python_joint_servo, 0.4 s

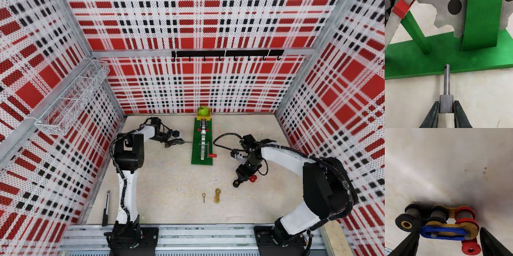R joints 17 98 59 -54 -3 -22, 260 -216 50, -5 5 -100, 62 -78 -7, 75. L joints -3 138 100 -37 60 90, 474 128 47, 6 -87 -48, -97 7 -25, 18. Camera -50 52 806, 64 0 -77, -1 -100 -1
right.servo_j([0.299, 1.704, 1.035, -0.940, -0.054, -0.378])
right.gripper.move(0.075)
left.servo_j([-0.061, 2.409, 1.738, -0.645, 1.053, 1.576])
left.gripper.move(0.018)

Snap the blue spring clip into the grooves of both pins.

right.servo_j([0.282, 1.707, 1.043, -0.946, -0.053, -0.394])
right.gripper.move(0.059)
left.gripper.move(0.003)
